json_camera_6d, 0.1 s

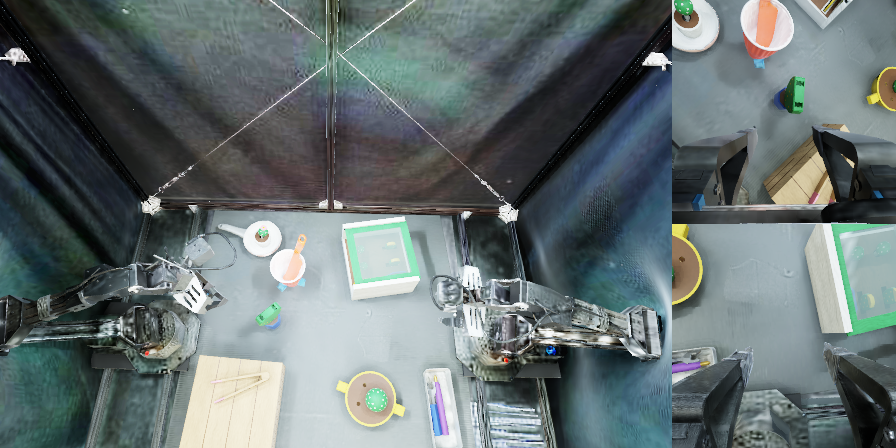R 250 196 978, -52 26 81, 6 -94 34, 53. L -285 167 980, 50 25 83, 68 47 -56, 49. Camera 1220, 2 -43 -90
{"right": {"position": [0.250, 0.196, 0.978], "rotation": [-0.851, -0.224, -0.475, 0.056, -0.938, 0.341], "gripper": 0.053}, "left": {"position": [-0.285, 0.167, 0.980], "rotation": [0.532, -0.845, -0.062, 0.685, 0.472, -0.556], "gripper": 0.049}}

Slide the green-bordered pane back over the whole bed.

{"right": {"position": [0.250, 0.196, 0.978], "rotation": [-0.851, -0.224, -0.476, 0.056, -0.938, 0.341], "gripper": 0.054}, "left": {"position": [-0.292, 0.175, 0.987], "rotation": [0.549, -0.835, -0.037, 0.687, 0.476, -0.549], "gripper": 0.050}}
